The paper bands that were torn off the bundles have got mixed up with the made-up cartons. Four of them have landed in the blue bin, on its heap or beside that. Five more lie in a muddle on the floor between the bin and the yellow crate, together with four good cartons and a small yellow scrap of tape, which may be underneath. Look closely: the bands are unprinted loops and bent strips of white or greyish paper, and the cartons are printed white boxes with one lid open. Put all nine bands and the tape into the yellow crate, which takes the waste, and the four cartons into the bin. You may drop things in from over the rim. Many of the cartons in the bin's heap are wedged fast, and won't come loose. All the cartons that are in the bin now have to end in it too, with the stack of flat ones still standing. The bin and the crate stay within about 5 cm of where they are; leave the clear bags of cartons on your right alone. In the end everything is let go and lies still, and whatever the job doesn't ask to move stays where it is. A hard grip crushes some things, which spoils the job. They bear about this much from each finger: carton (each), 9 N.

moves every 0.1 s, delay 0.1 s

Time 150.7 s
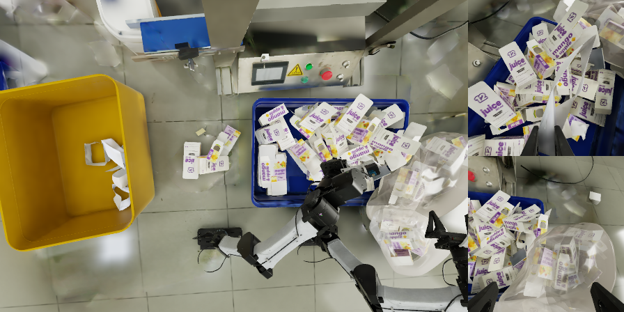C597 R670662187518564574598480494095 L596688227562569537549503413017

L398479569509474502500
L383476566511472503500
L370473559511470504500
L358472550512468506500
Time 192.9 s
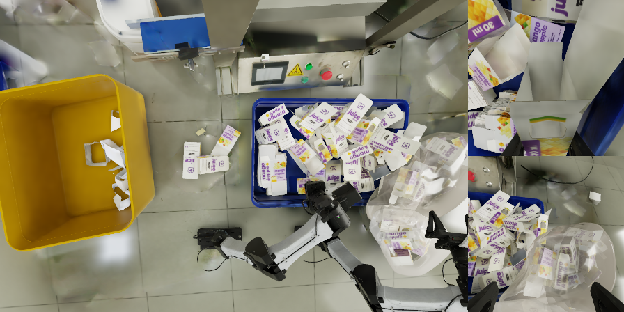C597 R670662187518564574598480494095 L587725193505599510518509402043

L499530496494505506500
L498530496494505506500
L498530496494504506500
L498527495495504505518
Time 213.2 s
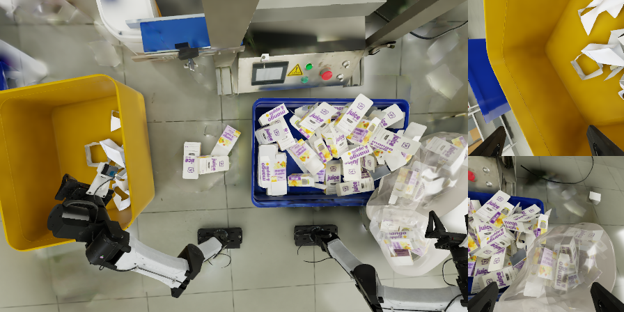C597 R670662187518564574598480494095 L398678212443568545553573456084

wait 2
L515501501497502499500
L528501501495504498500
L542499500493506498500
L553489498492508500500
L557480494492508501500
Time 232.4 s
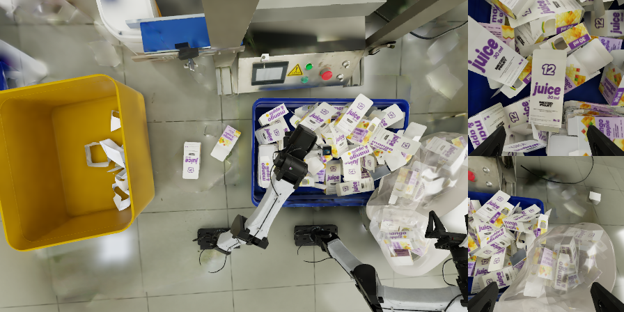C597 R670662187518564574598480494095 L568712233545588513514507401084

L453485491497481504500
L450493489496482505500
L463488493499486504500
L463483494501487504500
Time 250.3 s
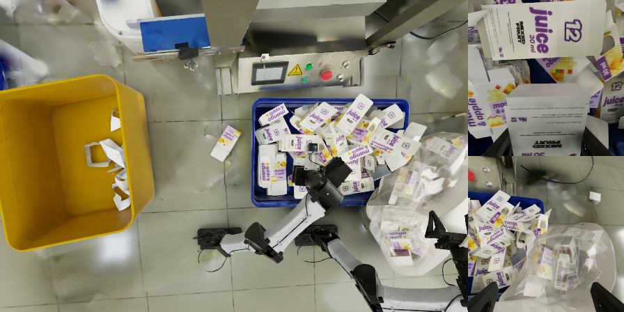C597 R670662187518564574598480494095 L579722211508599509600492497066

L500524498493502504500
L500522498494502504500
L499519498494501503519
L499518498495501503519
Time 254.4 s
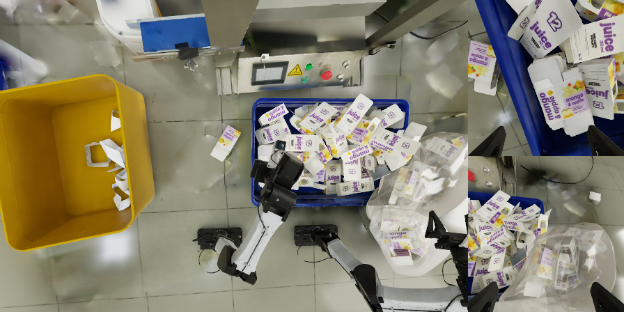C597 R670662187518564574598480494095 L540711217509598519597496477085

L472491516509509498500
L466492517509509498500
L471492516509507498500
L472493515509508498500
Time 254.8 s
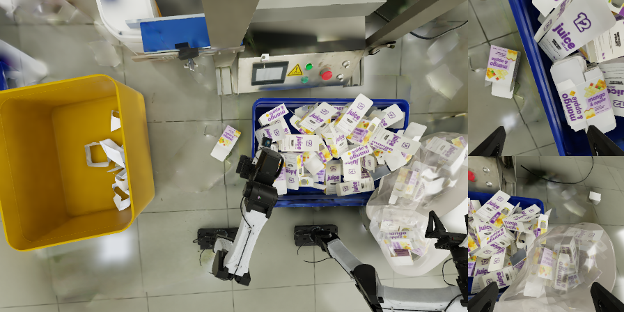C597 R670662187518564574598480494095 L528712220510597521596496473085

L472493515509509498500
L466494516509510498500
L472493516509508499500
L475499516510509499500
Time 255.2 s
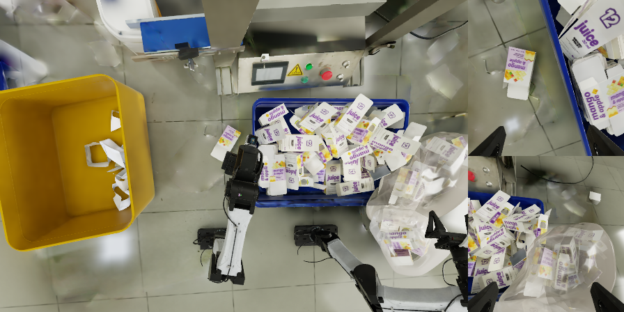C597 R670662187518564574598480494095 L516713223511597522595496469085

L476505517510511498500
L473510519510512498500
L477505520510509498500
L486512521511510498500
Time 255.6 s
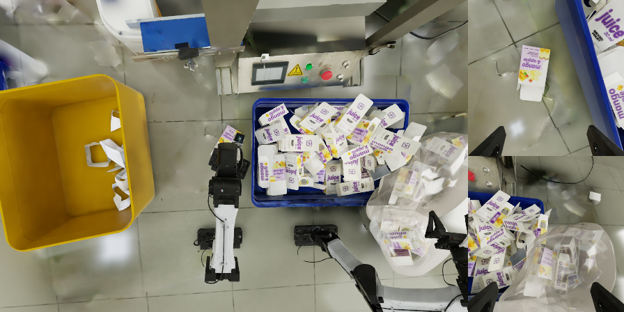C597 R670662187518564574598480494095 L507718225514596523593496463085

L495520520511510498500
L497525519510510498500
L495519521511508498500
L496507523512506498500
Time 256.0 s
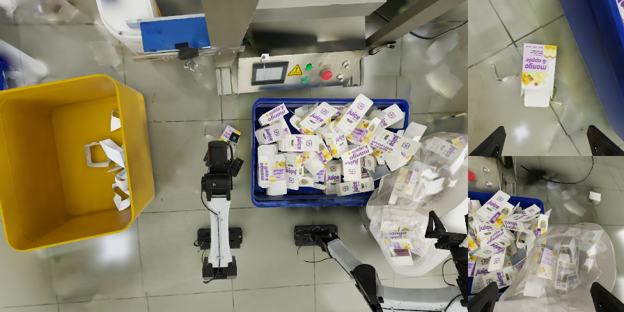C597 R670662187518564574598480494095 L505728226517596524589495455085

L499505522511505498500
L502506519509504499500
L503508517507504499500
L502508515506503498500
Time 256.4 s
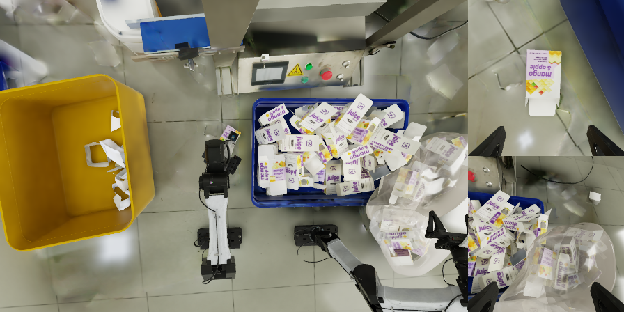C597 R670662187518564574598480494095 L504731228518594528588497453085

L502507515506503498500
L503509514505503498500
L502510513505502498500
L502510513505502498500
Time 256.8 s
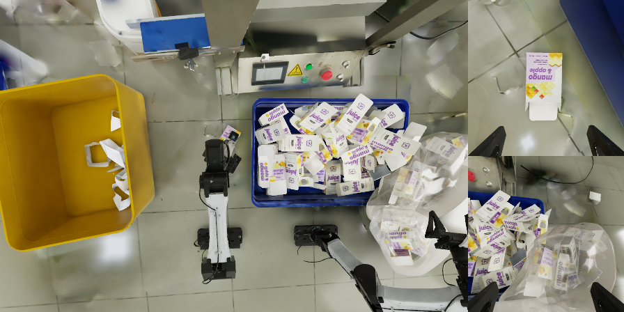C597 R670662187518564574598480494095 L504733229518594529587498451085

L502507512504502498500
L502503512504502498500
L502502512504502499500
L501501511504501499500
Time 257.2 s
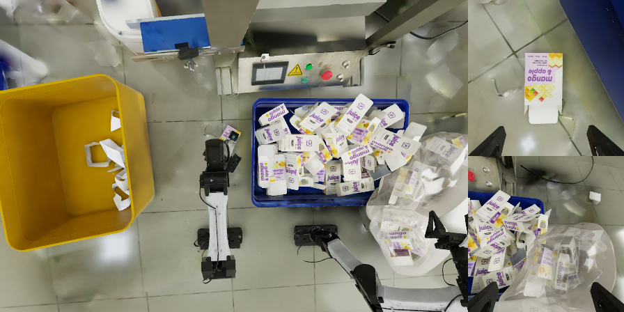C597 R670662187518564574598480494095 L505735229519594529587498450085

L501501511504501499500
L501502510503501498500
L501502509503501498500
L501501506
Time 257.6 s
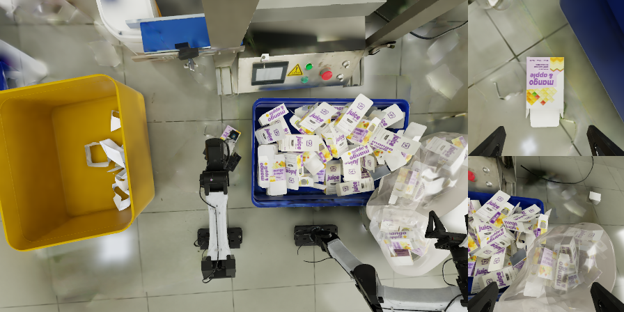C597 R670662187518564574598480494095 L505735231520593531586498450085

L500499504
hold
hold
hold
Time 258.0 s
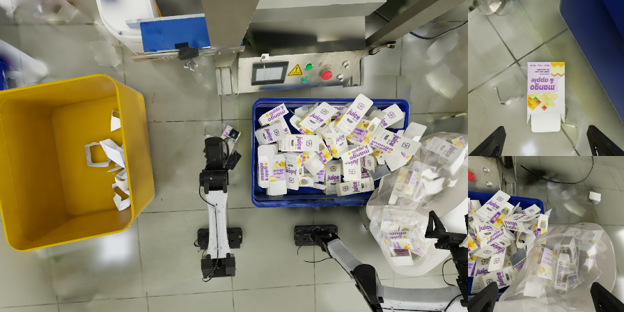C597 R670662187518564574598480494095 L505735232521592533586498449085

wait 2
L502510502
L503520505
L505531509499500500500
L507535512
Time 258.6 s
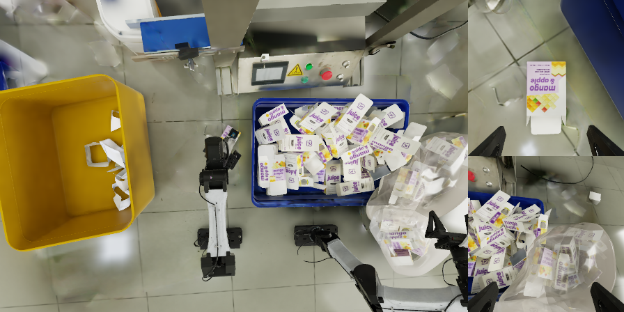C597 R670662187518564574598480494095 L505740233521592532586498450085

L506526512
L507520513
L508515513
L508516512
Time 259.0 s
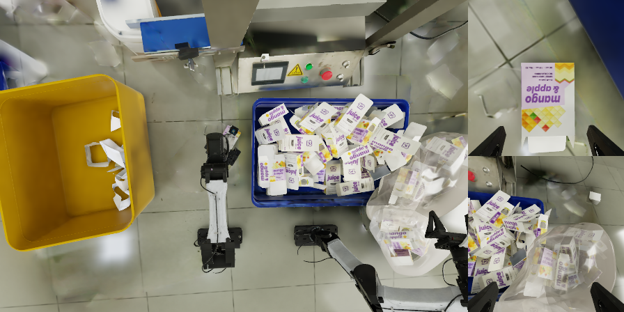C597 R670662187518564574598480494095 L506748235521593531586497449085

L507515508
L505513508
L504510507
L504510506
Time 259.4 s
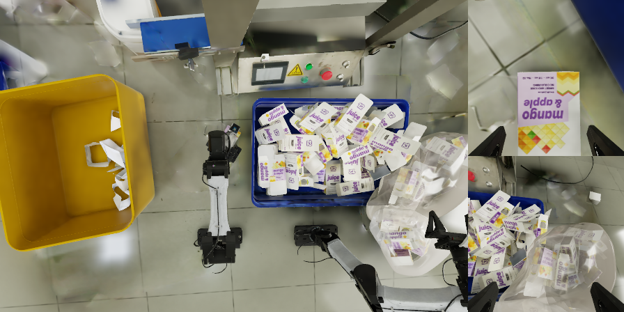C597 R670662187518564574598480494095 L507752237522592532586497449085

L505510505
L505510505
L505511504
L504509504
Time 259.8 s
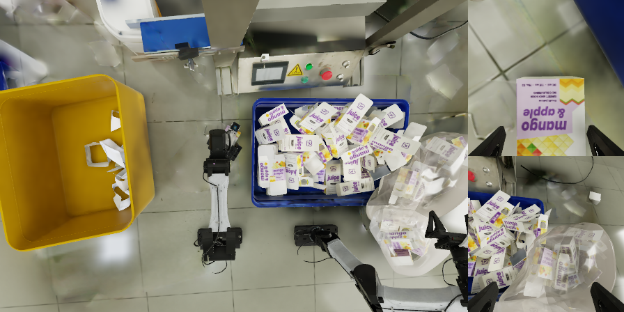C597 R670662187518564574598480494095 L508755238522592532586497449085

L504506503
L503504502
L503503501
L503503501
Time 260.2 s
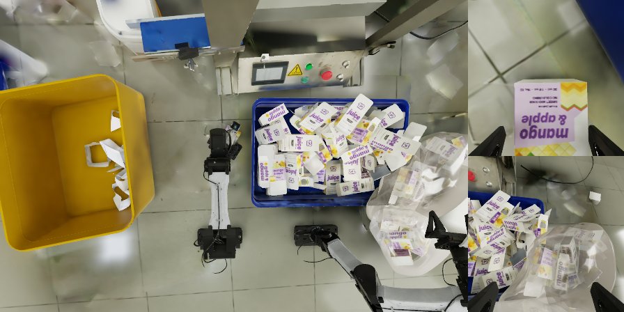C597 R670662187518564574598480494095 L508756239522592532586498449085

L503503500
L502503500
hold
hold
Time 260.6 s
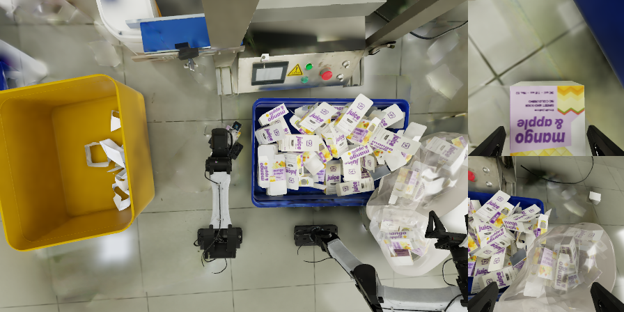C597 R670662187518564574598480494095 L509756239521592532586498449085

hold
hold
hold
hold
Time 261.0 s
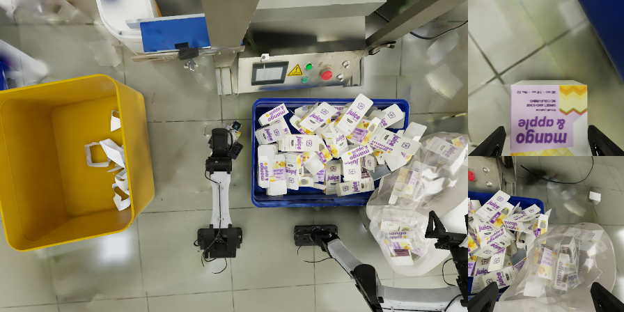C597 R670662187518564574598480494095 L509757239521592532587498450085

L500499500500501500480
L500499500500501500480
L500499500500501500490
hold
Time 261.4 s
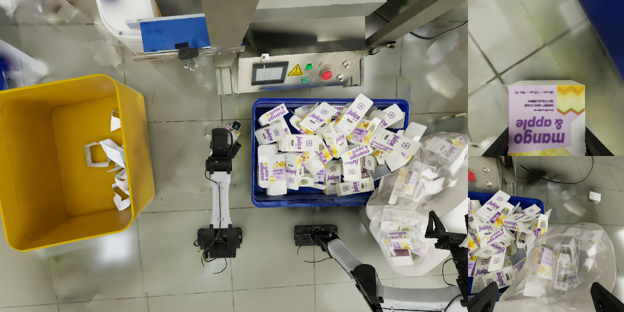C597 R670662187518564574598480494095 L509757239521592532587498450067

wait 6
L499487500
L497476500
L496461501
L495449501
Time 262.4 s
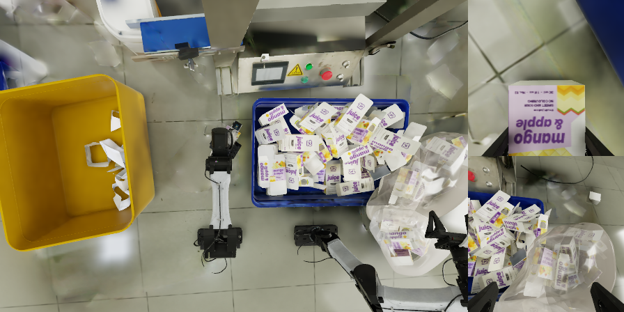C597 R670662187518564574598480494095 L509754239521593530586498449067

L494440500502497499500
L493434497502495499500
L495427496502490499500
L496424494501486499500
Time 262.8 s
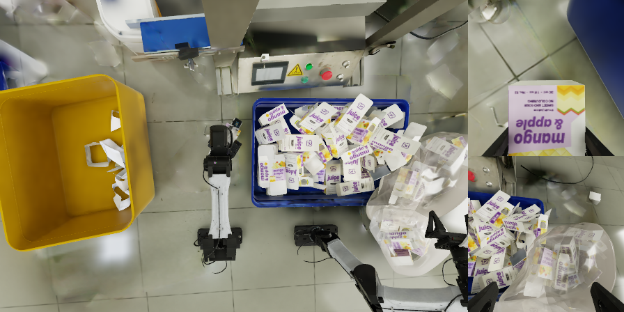C597 R670662187518564574598480494095 L508738241520593532586498450067

L496423492501482500500
L497424490500480500500
L498426487499480500500
L498427487499480500500
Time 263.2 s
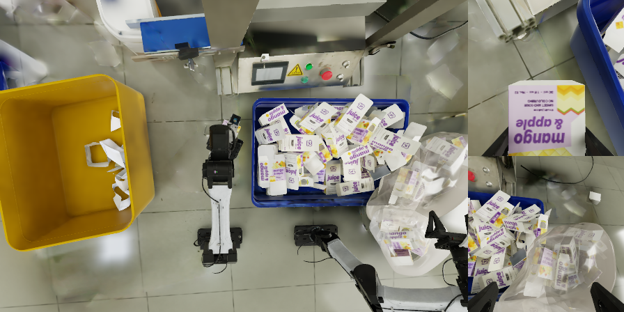C597 R670662187518564574598480494095 L507714243515591538593500463067

L497442486497481500500
L496461486494483499500
L497489486491487499500
L497503487491491500500
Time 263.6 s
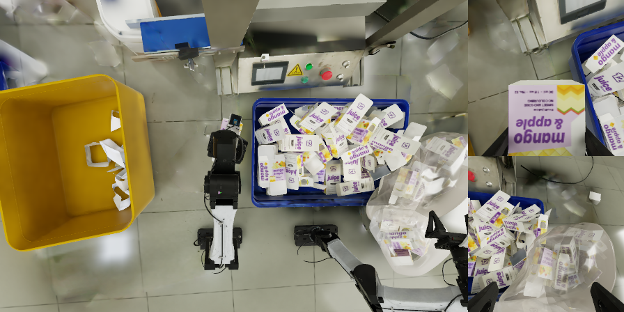C597 R670662187518564574598480494095 L507695243511590543597500476067

L498507489493494500500
L498503494497496501500
L498499498499496501500
L499498499500497501500
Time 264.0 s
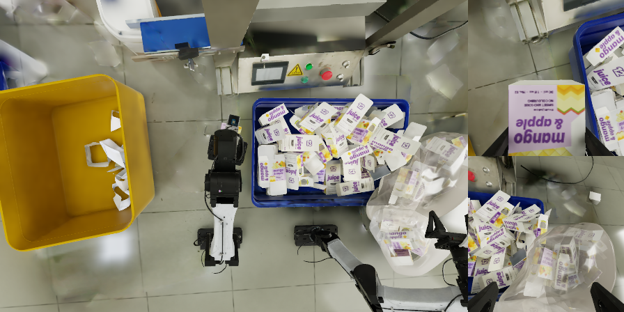C597 R670662187518564574598480494095 L507697240510592537598498479067

L499498500
hold
hold
hold
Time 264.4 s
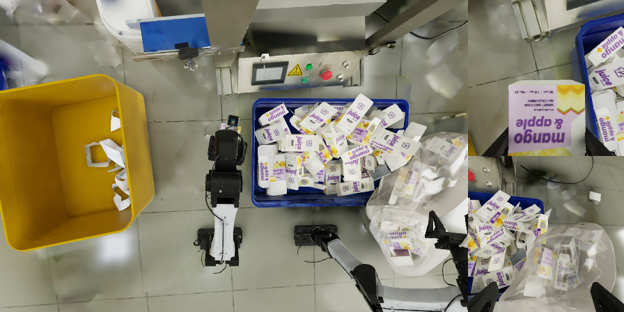C597 R670662187518564574598480494095 L506697240508592537598499481067

hold
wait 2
L514501497501505500500
L528503493501509500500
L541504490502513501500
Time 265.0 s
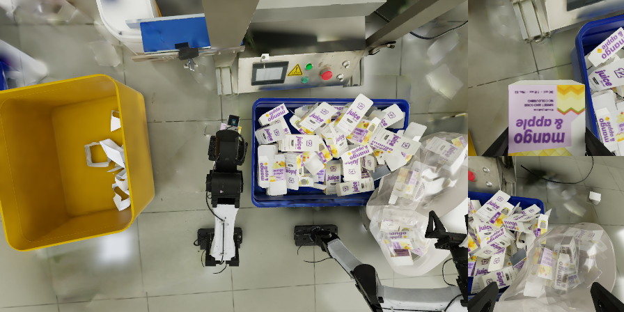C597 R670662187518564574598480494095 L509698240508593536598499479067

L545498487504515501500
L543490488508516501500
L529487491508512500500
L529489492508512500500
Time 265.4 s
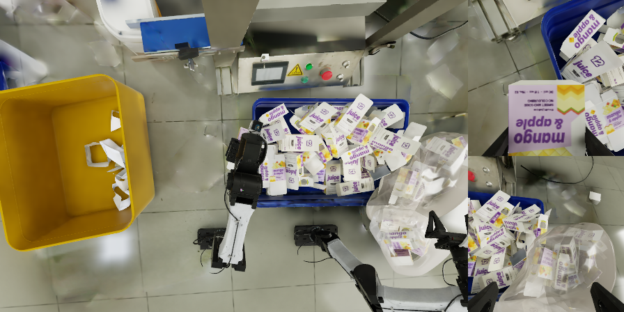C597 R670662187518564574598480494095 L524701235513593534593500464067

L532493492507513501500
L538496490506515501500
L533494491505513501500
L531493491506513500500
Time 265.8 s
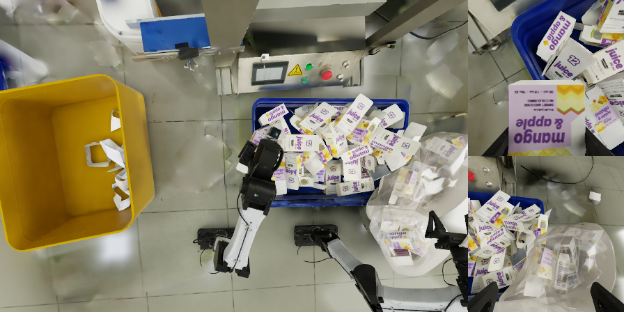C597 R670662187518564574598480494095 L536702232517593534587502451067

L532494490506513500500
L537495488506515500500
L532494490506513500500
L532493490506513500500
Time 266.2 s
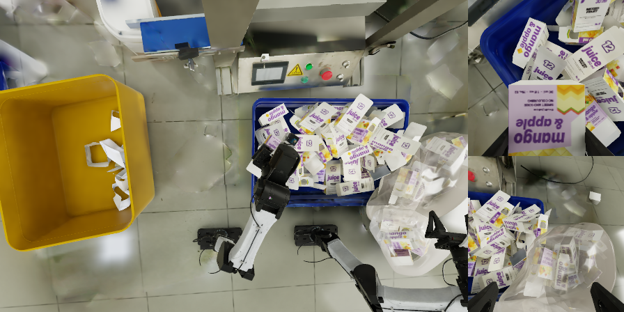C597 R670662187518564574598480494095 L548703229521592533580503440067

L532494491506513500500
L537496490505514500500
L531497492505512500500
L533499493504513500500
